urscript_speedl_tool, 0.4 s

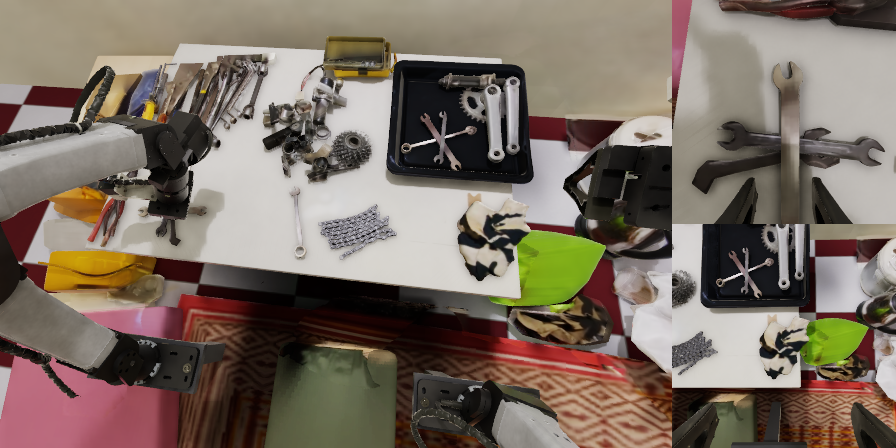R 282 309 140, 5 88 46, 99 1 -12, 93. L -382 587 245, -46 89 -3, -1 2 100, 40. Camera 618, -6 94 32, 100 6 0

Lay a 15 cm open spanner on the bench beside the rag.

speedl(in_tool([0.000, 0.000, 0.000, 0.00, 0.00, 0.00]), a=5) # right
rq_move(0) # right
speedl(in_tool([-0.007, -0.001, 0.016, 0.00, 0.00, 0.00]), a=5) # left
rq_move(144) # left
